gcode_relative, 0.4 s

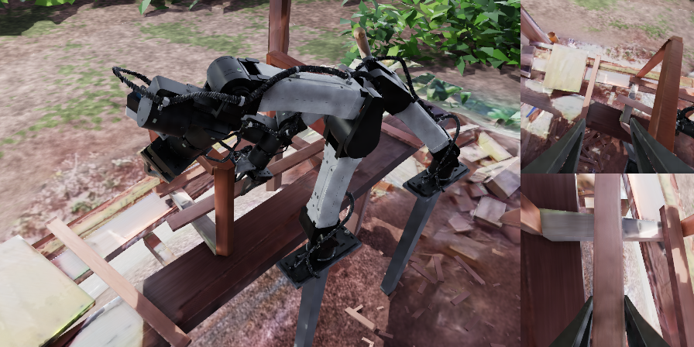R 280 282 41, 14 54 -83, 99 1 17, 38. L 171 509 340, 63 30 -72, 43 -90 1, 60. Camera -363 667 814, 59 -42 -69, -58 -82 0

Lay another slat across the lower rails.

T1 G91 G1 X-23.8 Y-26.3 Z-23.4 A-0.9 B4.8 C1.6 S0.0
T2 G91 G1 X0.0 Y0.0 Z0.0 A0.0 B0.0 C0.0 S59.7
